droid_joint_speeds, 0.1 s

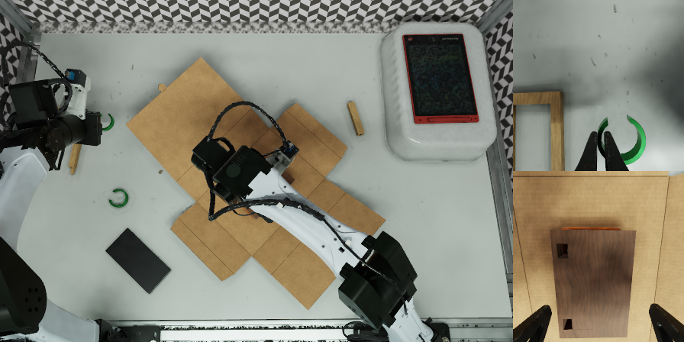R joints 49 130 113 -75 15 93, 314 -11 62, 15 -20 -97, -70 -71 4, 91. L joints 10 110 78 -26 8 15, 472 359 71, 52 -7 -85, -13 -99 0, 6. Camera 155 7 851, 25 -1 -97, -1 -100 1

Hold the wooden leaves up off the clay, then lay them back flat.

[0.00, 0.00, -0.14, 0.10, 0.02, 0.01, 0.00, 0.00, 0.00, 0.00, 0.00, 0.00, 0.00, 1.00]
